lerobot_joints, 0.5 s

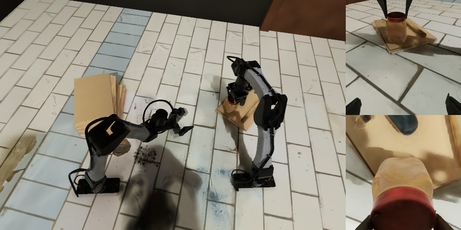R joints 7 128 119 -82 1 77, 428 -333 116, -1 0 -100, -94 -33 1, 61. L joints -50 117 56 44 19 5, 301 -66 113, 33 -90 -27, -94 -35 0, 91. Camera -185 41 991, 51 -3 -86, -4 -100 1
{"right_j1.pos": 6.5, "right_j2.pos": 127.7, "right_j3.pos": 118.6, "right_j4.pos": -81.8, "right_j5.pos": 0.7, "right_j6.pos": 77.4, "right_grip.pos": 67, "left_j1.pos": -50.3, "left_j2.pos": 117.0, "left_j3.pos": 55.9, "left_j4.pos": 44.3, "left_j5.pos": 19.1, "left_j6.pos": 5.2, "left_grip.pos": 99}

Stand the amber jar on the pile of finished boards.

{"right_j1.pos": 6.5, "right_j2.pos": 126.8, "right_j3.pos": 116.5, "right_j4.pos": -80.2, "right_j5.pos": 0.8, "right_j6.pos": 77.7, "right_grip.pos": 30, "left_j1.pos": -50.3, "left_j2.pos": 117.0, "left_j3.pos": 55.9, "left_j4.pos": 44.3, "left_j5.pos": 19.0, "left_j6.pos": 5.2, "left_grip.pos": 100}
